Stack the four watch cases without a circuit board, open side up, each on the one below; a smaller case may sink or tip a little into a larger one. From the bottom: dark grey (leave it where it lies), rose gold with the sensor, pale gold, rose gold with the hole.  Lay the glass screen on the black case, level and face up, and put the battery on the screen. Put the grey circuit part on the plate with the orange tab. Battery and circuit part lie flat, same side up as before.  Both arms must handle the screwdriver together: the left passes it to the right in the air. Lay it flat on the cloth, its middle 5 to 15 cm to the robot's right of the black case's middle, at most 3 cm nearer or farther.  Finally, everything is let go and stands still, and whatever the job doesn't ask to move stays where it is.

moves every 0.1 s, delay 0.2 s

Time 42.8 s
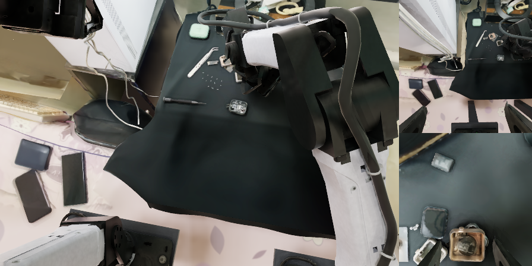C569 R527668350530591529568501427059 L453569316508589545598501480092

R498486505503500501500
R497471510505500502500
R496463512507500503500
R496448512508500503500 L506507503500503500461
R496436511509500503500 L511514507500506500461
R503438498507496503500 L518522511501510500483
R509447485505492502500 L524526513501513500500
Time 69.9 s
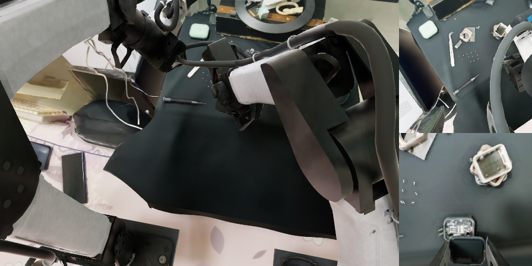C569 R513665329514594532595496469042 L478624341530591530570500429049

R499488505503500501500
R498491504
R498496503
R499499501
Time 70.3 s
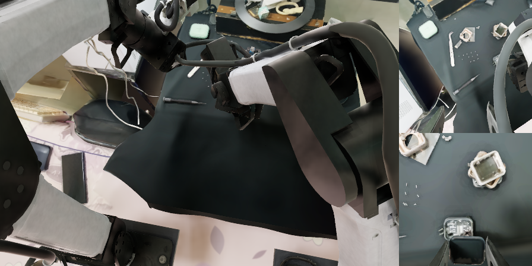C569 R513662330514593534595497468042 L478624341530591530570500429049

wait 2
R498503507502500501500
R497506512504500502500
R497507512504500502500
R499513506
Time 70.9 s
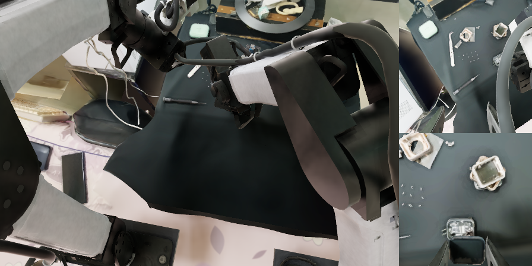C569 R511661333512591539595501468042 L478624341530591530570500429049

R500518502
R501521500499499500500
R502521499
R503522496497499499500
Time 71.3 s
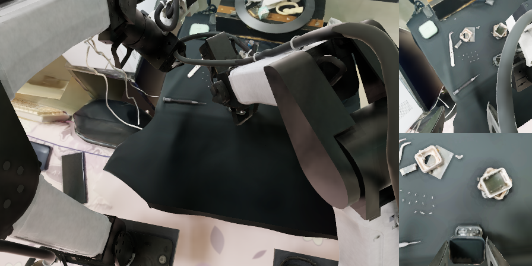C569 R510662335511590542595503468042 L478624341530591530570500429049

R504524493495499498500
R505526492495500498500
R504526493495500498500
R504522494496500498500
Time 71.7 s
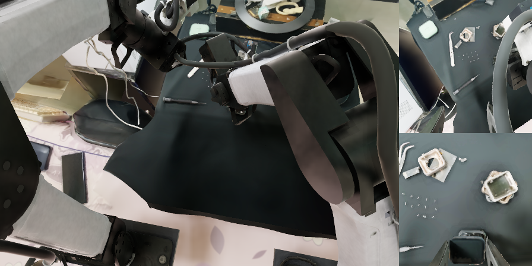C569 R510663335511590543595504468042 L478624341530591530570500429049

R504520495496500498500
R503517496497500499500
R503517496497500499500
R503517495497500499500
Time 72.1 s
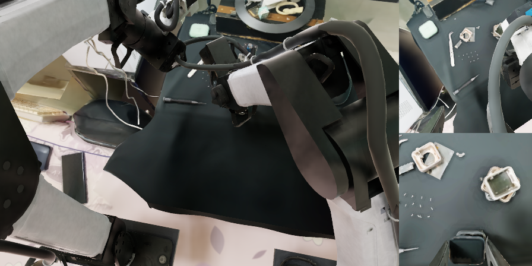C569 R510664335511590542595503468042 L478624341530591530570500429049

R504517495496500499500
R504514495496500499500
R502507498
R501502500
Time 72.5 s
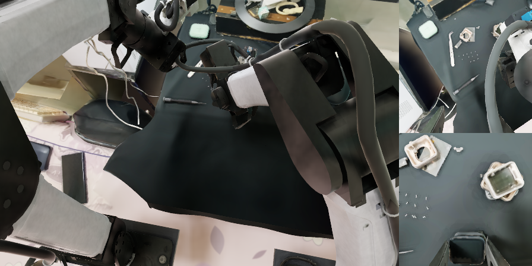C569 R511668334512591540595501468042 L478624341530591530570500429049

hold
hold
hold
hold
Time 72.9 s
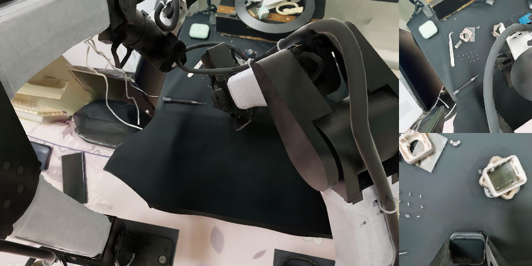C569 R511669334512591539595501468042 L478624341530591530570500429049

hold
R499499502
R499499502
R499498502
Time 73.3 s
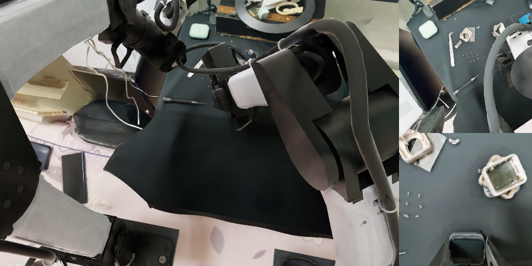C569 R511669333512592538595501468042 L478624341530591530570500429049

hold
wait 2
L496496494500496501500
L492492488499492501500
L486487478497485502500
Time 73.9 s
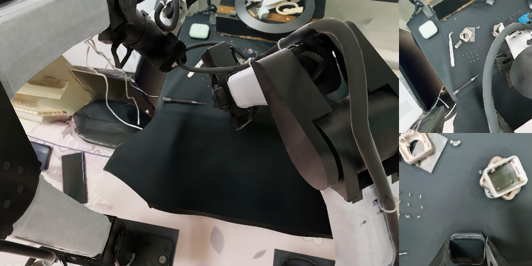C569 R511669334512591539595501468042 L478624340530591530571500429049

L481484472496480503500
R500500500501500500517 L481486475496480503500
R500500501501500500517 L483489481497482503500
R498486505503500501509 L488497490498488503500
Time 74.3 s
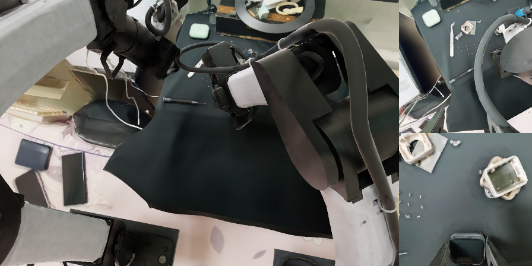C569 R511669334512591539595501468054 L474617331524592532581498442049

R495471510506500502500 L492503495498493503500
R494466512508500503500 L494505498498496503500
R494455512508500503500 L496504498498497502500
R496449509508500503500 L496504498498498502500
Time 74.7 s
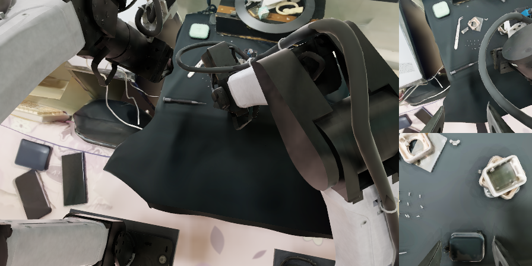C569 R511667334511591540595502468058 L472616330521592533585499448049

R507463517511493502495 L497504498
R517478528515487501495 L497504499
R530496526513482499495 L498503499
R534507518510479496495 L499503499
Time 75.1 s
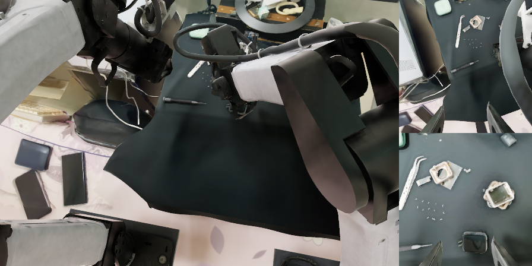C569 R511655343505585553596511473054 L471616330520593532586499449049

R529511517510476495495 L500502500
R525516515509475494495 L500502500
R525524512507474494495 L500502500
R524526512507474495495 L500502500
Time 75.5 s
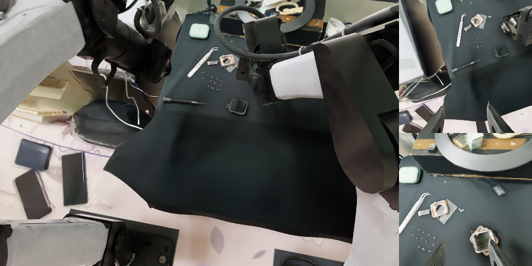C569 R523653355497573568599512491047 L471617329519593532586500449049

R520522511507474496495 L500502500
R513518510507476497495 L500502500
R506510512507478498495 L500502500
R498502511506484499495
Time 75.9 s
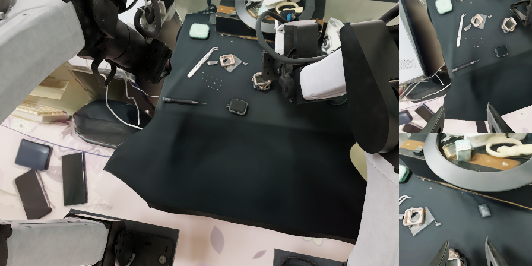C569 R535661360487568572599507511040 L471617329519593532586500449049

R498499510506486500495
R498499510506488500495
R502502509506490500500
R503503507505491500500
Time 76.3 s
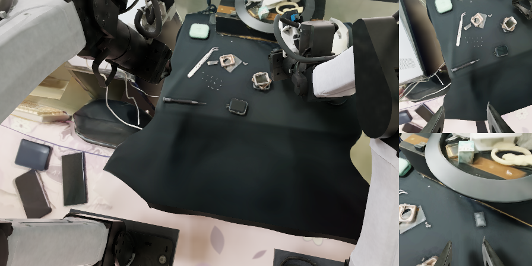C569 R537662364478564574597505525032 L471617329519593532586500449049

R501503505504492501500
R500502506504492501500
R500501506504493501500
R501501506504493501500
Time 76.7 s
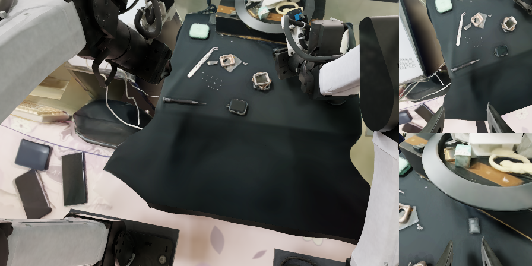C569 R539663366474561575595503530031 L471617329519593532586500449049

R499501504503494501500
R497500502502496501500
R495500500502497501500
R495500500502497501500
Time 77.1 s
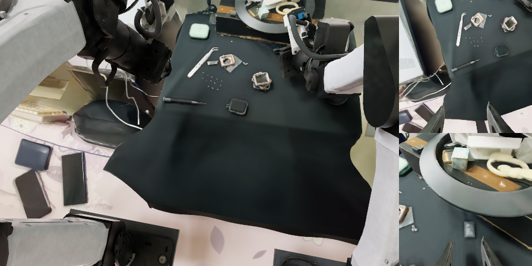C569 R541663368471559575594503534031 L471617329519593532586500449049

R495501499501497501500
R496502499
R497501499
R498500500
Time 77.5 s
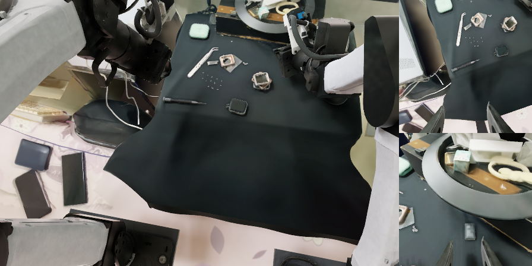C569 R540663368470558575593502536031 L471617329519593532586500449049

hold
hold
hold
hold
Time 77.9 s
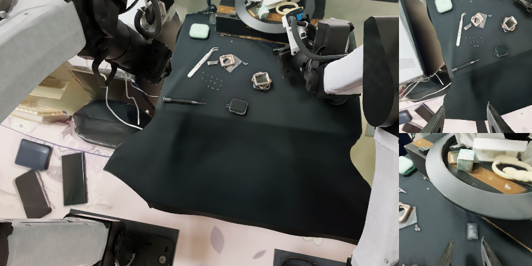C569 R539663368468558575593503537031 L471617329519593532586500449049

R499506506
R497511510
R497512509
R496511507
R496508507
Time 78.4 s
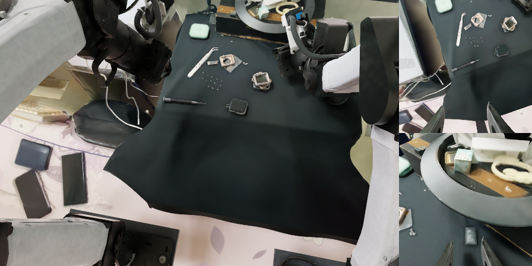C569 R539666370468558575593503537031 L471617329519593532586500449049

R496507507
R497507505
R497508503
R497508502
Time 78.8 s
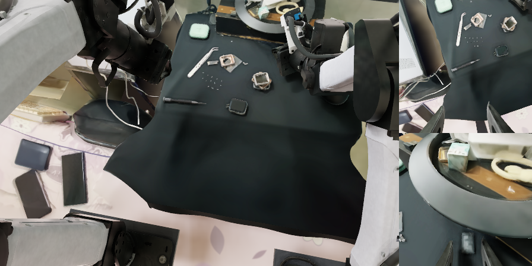C569 R540668373468557576593503537031 L471617329519593531586500449049

R497508502
R497508501
R497506501
R497504500
